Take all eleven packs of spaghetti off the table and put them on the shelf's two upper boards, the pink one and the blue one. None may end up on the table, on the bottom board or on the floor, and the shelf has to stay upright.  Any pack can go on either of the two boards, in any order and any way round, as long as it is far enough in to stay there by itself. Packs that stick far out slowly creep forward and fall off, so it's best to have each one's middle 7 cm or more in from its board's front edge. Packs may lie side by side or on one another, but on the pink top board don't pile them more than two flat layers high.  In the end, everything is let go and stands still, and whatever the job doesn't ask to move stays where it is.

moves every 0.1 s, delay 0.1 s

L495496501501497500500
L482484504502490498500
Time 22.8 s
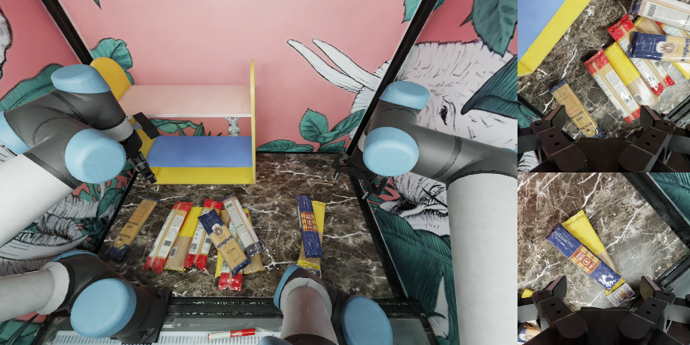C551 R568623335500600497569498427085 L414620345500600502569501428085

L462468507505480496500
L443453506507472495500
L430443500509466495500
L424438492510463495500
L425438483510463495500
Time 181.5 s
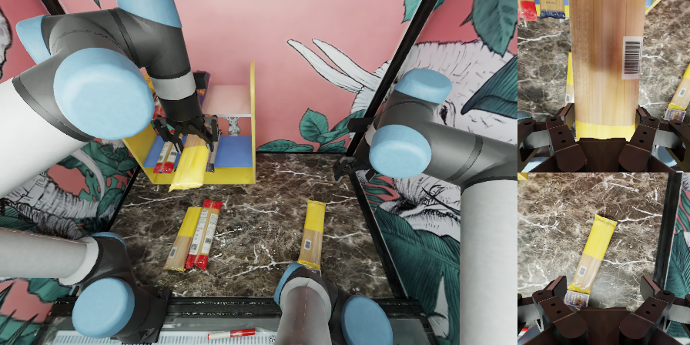C551 R568615337499600509600500509084 L456586340500600500600500502064

L481474493
L491488497
L497496498
L499499499
hold
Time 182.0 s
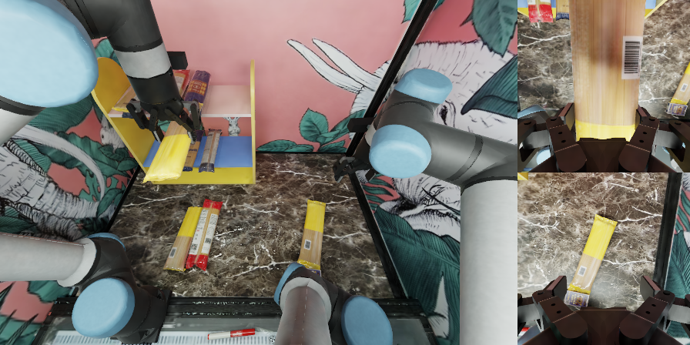C551 R568615337499600509600500509084 L451580339500600500600500502064

hold
L500497505
L503492520
L506486543
L507483567
L502484588
L493490603
L481497612
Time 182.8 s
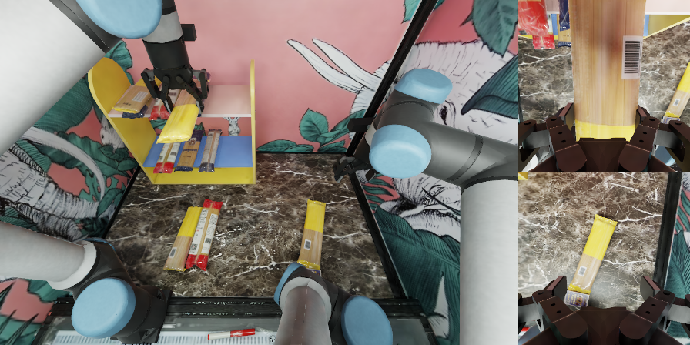C551 R568615337499600509600500509084 L453573365500600501600500502064

L469506612
L459514606
L455519591
L459519570
L471514544
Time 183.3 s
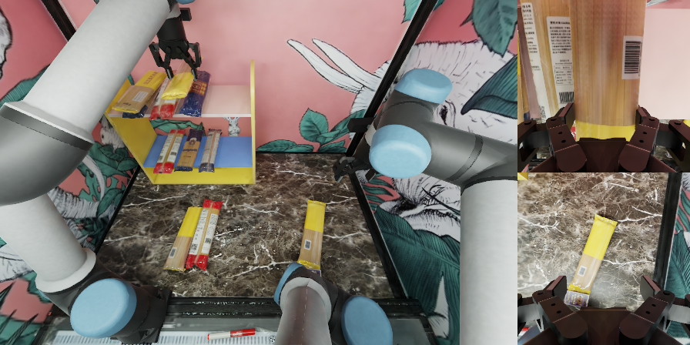C551 R568615337499600509600500509084 L435578414500600501600500502064

L486507519
L496502504
hold
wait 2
L500506501
L500511501499501500490
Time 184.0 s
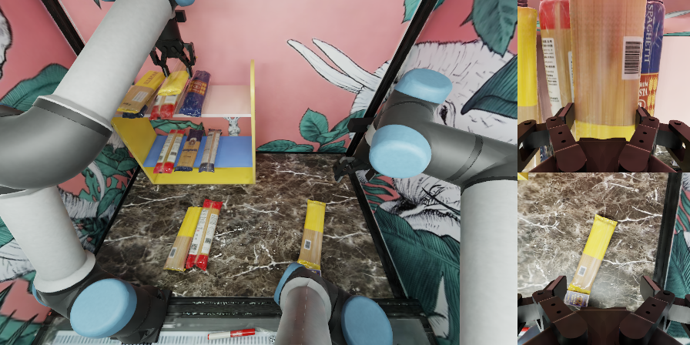C551 R568615337499600509600500509084 L432580419500600500600500502064

L499514500
L499509499
L500507500
L500506500
L500505500
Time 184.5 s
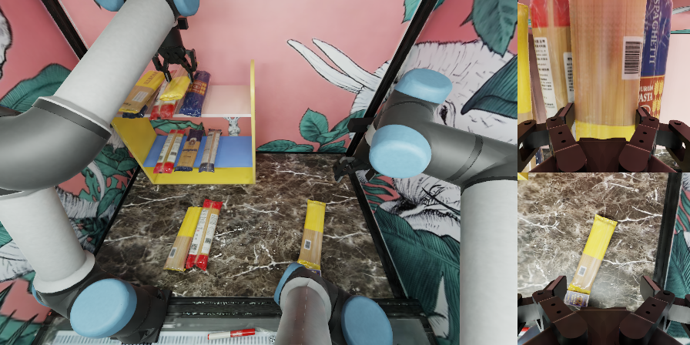C551 R568615337499600509600500509084 L432585419500600499600500501064

L500504499
L500502499500500499521
L500502499500500499521
L500500499500500500521
L500499499501500500516
